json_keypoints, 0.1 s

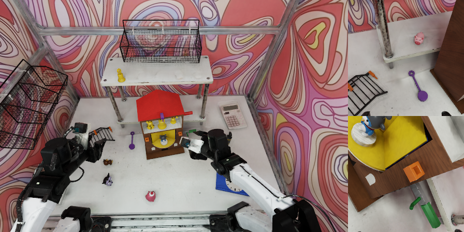R 306 -146 162, 70 49 -52, 71 -34 62, 70. L 263 246 253, 88 -24 -42, -26 -96 0, 55. Camera -123 -58 873, 63 -1 -78, -2 -100 -1
{"right": {"points": [222.6, -204.6, 224.9, 274.8, -130.7, 134.1, 338.1, -161.5, 189.8]}, "left": {"points": [158.0, 274.8, 303.4, 253.3, 209.8, 253.4, 273.2, 282.5, 253.4]}}

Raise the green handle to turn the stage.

{"right": {"points": [259.5, -239.3, 220.7, 291.9, -160.8, 124.7, 357.8, -165.0, 185.4]}, "left": {"points": [158.0, 274.8, 303.5, 253.3, 209.5, 253.5, 273.3, 282.8, 253.6]}}
